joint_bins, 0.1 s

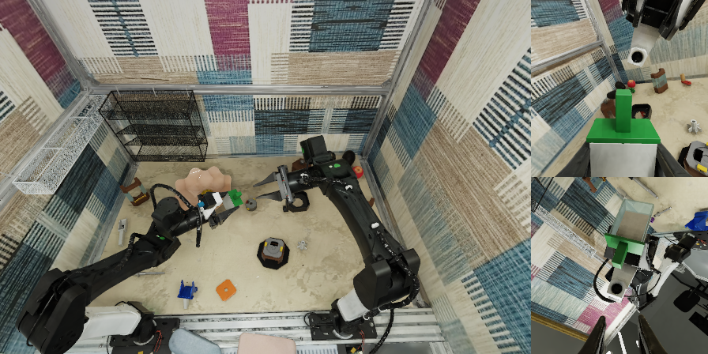R joints 17 87 92 -57 -67 91, 278 -60 343, -3 95 -31, -76 -23 -60, 29. L joints -31 74 38 35 31 23, 303 29 263, 48 -88 -2, -82 -44 -37, 47. Camera -132 -73 893, 64 -1 -77, -3 -100 -1

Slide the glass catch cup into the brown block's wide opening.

128 128 128 129 128 129 79 130 132 135 127 138 133 99
